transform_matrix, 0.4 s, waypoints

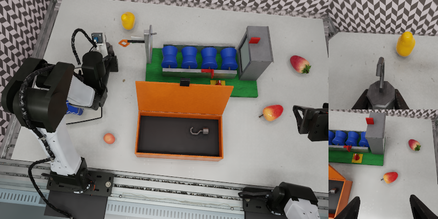R 219 -293 264, 72 12 -69, 16 -99 0, 70. L 459 298 65, 94 9 -32, 9 -100 -1, 31. Camera -11 50 799, 33 2 -94, 10 -99 1
right matrix: 0.679 0.162 0.716 0.219 0.109 -0.987 0.120 -0.293 0.726 -0.003 -0.688 0.264; gripper: 0.070
left matrix: 0.319 0.094 0.943 0.459 0.021 -0.995 0.092 0.298 0.947 -0.009 -0.320 0.065; gripper: 0.031

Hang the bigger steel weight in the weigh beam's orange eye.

left matrix: 0.254 0.098 0.962 0.464 0.024 -0.995 0.095 0.297 0.967 -0.001 -0.255 0.085; gripper: 0.000
